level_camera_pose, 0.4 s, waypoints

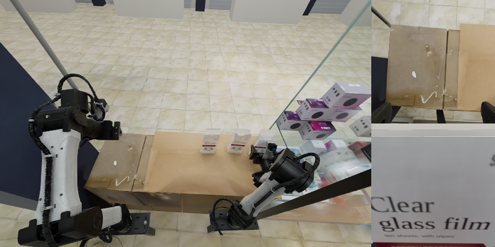R 421 731 412, 8 16 98, 100 1 -8, 81. L -303 499 344, 1 88 47, 100 -1 1, 94. Camera 803, 1 78 62, 100 -1 0
R605683353508516598600501492081 L424625336501588547600499501094

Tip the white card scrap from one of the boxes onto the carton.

R605679354505512599600498495079
